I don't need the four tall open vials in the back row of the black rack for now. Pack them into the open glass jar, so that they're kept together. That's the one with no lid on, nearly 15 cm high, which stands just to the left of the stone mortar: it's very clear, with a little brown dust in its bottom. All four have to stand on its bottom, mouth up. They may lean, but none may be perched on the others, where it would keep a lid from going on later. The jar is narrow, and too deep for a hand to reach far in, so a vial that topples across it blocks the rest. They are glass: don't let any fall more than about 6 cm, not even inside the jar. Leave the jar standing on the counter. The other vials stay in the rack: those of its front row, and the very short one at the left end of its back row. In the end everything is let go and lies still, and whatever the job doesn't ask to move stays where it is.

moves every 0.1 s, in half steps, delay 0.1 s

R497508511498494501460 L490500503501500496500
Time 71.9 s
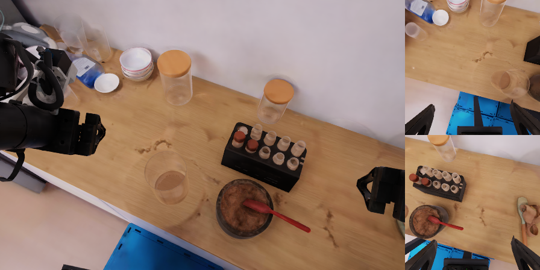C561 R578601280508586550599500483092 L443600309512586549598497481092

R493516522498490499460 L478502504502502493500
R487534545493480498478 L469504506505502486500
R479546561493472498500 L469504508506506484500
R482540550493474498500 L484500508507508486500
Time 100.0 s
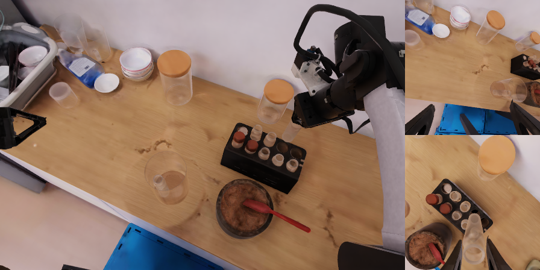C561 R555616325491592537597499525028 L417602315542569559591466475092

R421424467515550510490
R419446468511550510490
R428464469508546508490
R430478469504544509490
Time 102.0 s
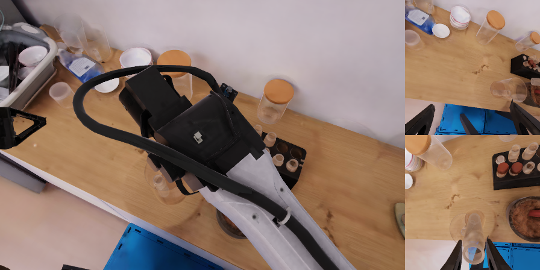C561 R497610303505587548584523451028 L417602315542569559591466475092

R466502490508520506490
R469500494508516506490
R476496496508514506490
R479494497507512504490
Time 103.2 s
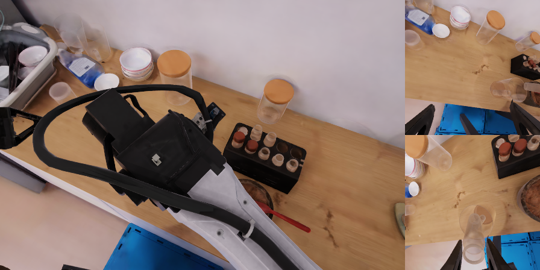C561 R488612300506587549573530439028 L417602315542569559591466475092

R492492502506500498490
R494492502
R494492502
R494492502
R494492502
R494492502
R494492502
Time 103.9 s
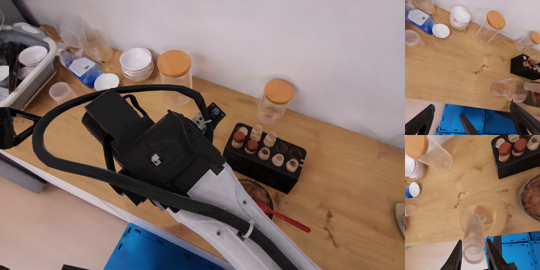C561 R488612300506586550573530439028 L417602315542569559591466475092

R494492502
R497496503
R497498503
hold
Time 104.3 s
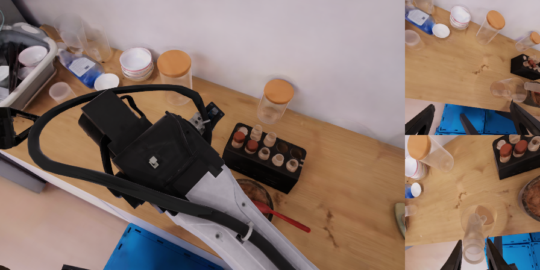C561 R487612300506586551573531440028 L417602315542569559591466475092

hold
hold
hold
hold
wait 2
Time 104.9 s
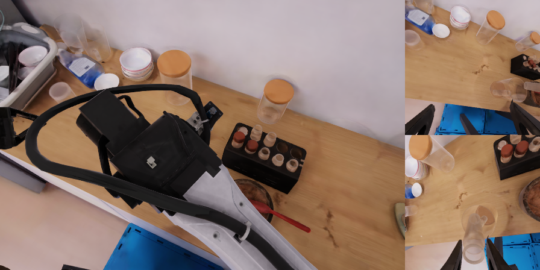C561 R487611300506585552574531440028 L417602315542569559591466475092

hold
R500514500498504499490
R498528501493508498490
R499548502489512497490
R497560505486514495490
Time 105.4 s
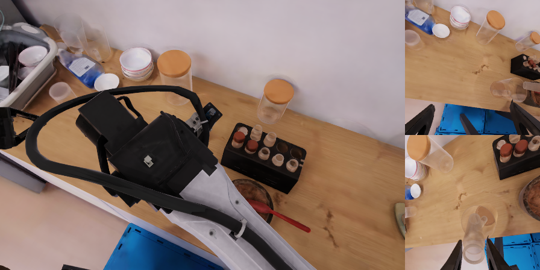C561 R487614301508586550572529437028 L417602315542569559591466475092

R500558506486510495490
R502558508486506493490
R502566508483504490490
R498578509480502489490
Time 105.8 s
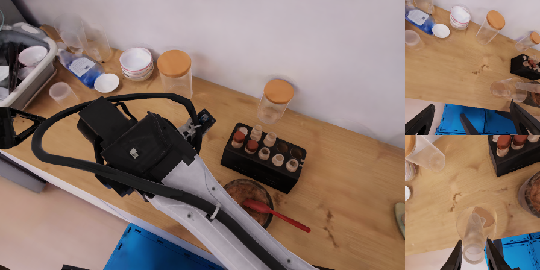C561 R485622302513588546571524434028 L417602315542569559591466475092

R495590512478502487490
R493592514479502489490
R494588516481502491490
R492584519483502492490
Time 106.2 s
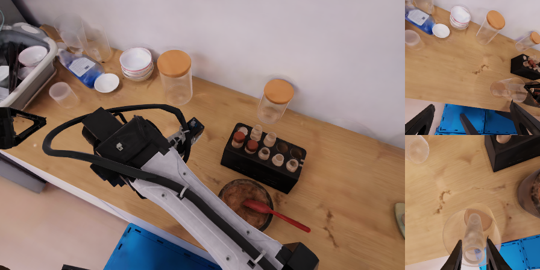C561 R483635303520591537573511432028 L417602315542569559591466475092

R497574519484502494490
R501568518486502493490
R506554515486502495490
R509542510489502497490
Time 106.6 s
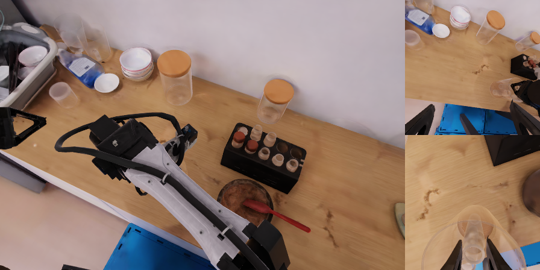C561 R482648305527592530572502431028 L417602315542569559591466475092

R508524506492500500490
R507512504
R507508502494500502514
R507508502494500502505
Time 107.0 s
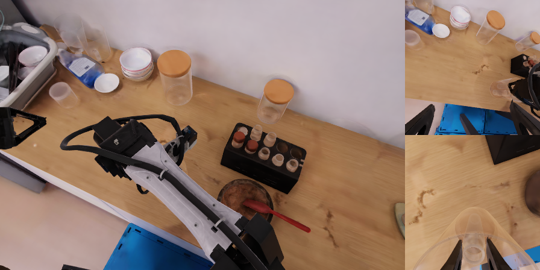C561 R483651306528592528572499431031 L417602315542569559591466475092

R507508502
R506510500
R506510500
R506510500
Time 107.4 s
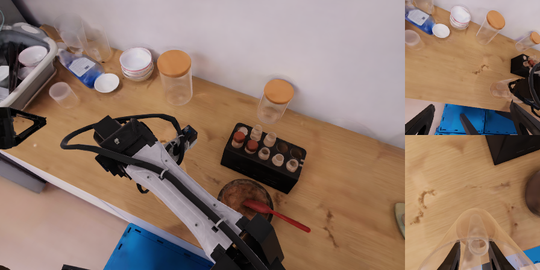C561 R483651306528592528572499431033 L417602315542569559591466475092

R506510500
R505496503499500504500
R502480506502500506500
R502448506509500510500
R502416506517500516500
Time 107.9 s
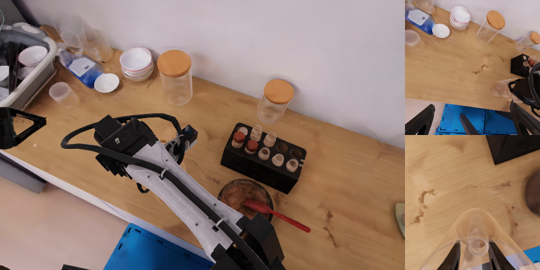C561 R482650307527592529572501431033 L417602315542569559591466475092

R506394507519490516500
R512370505521480515500
R527380509514466507500
R543400514508458498500
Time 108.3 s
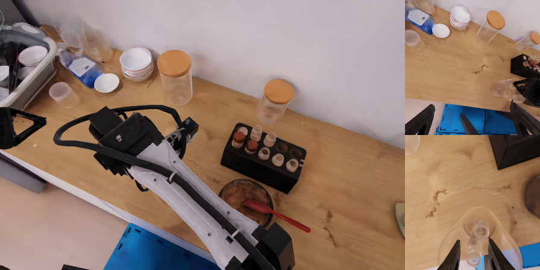C561 R482640307521592535576508435033 L417602315542569559591466475092

R565432518499454490500
R577450519493452487500
R587466514488450487516
R588478514489446490516
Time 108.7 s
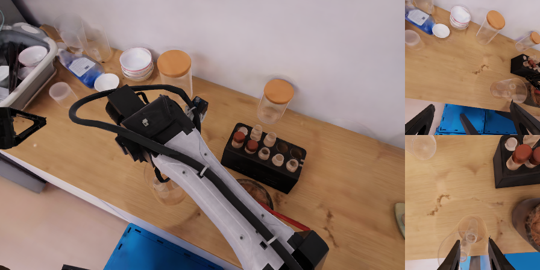C561 R494632312518591537588502453041 L417602315542569559591466475092

R561482505493458496507
R560484501495456497500
R566484506498454501500
R555484498499460502500
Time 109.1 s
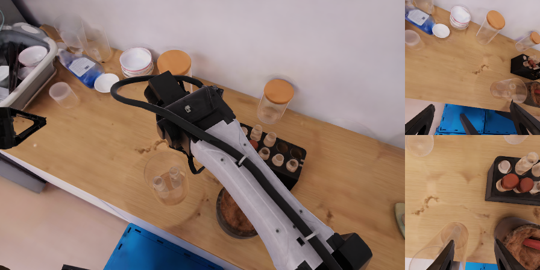C561 R505632315513592537596498471048 L417602315542569559591466475092

R566482501501458502500
R569486504501454502500
R553488496501458502500
R560488501501456502500
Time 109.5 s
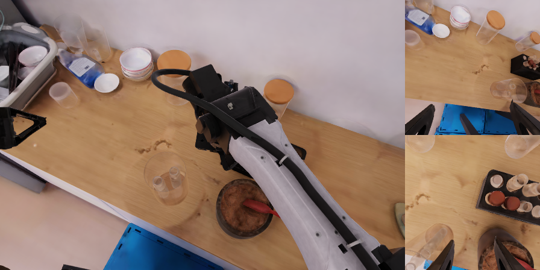C561 R515632318508592538599497485048 L417602315542569559591466475092

R563488502501452504500
R549486499501458504500
R556486502503456503500
R559488503503452503500
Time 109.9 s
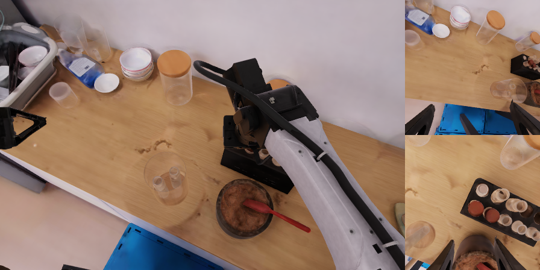C561 R528633321502592538600496504048 L417602315542569559591466475092

R545488498503458505500
R552488501503458505500
R555490504505456505500
R553490505506456507500
